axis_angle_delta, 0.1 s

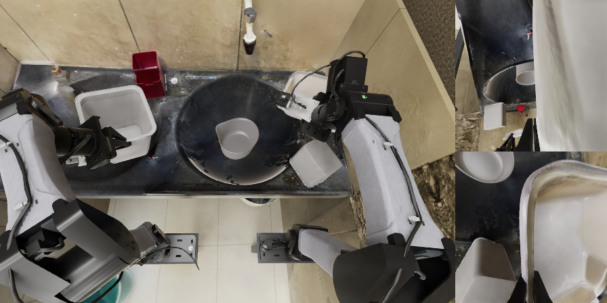R 317 -222 179, 47 -6 -88, 79 -42 45, 6. L 240 259 184, 35 -44 -82, 91 36 20, 2. Camera -5 14 701, 40 -2 -92, -1 -100 2

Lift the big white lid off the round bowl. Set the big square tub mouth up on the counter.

right position: 0.3 0.0 0.3; rotation: 0.03 -0.93 -0.37 0.5; gripper: 0.0
left position: -1.9 -4.3 0.9; rotation: -0.95 -0.01 0.30 9.5; gripper: 0.0
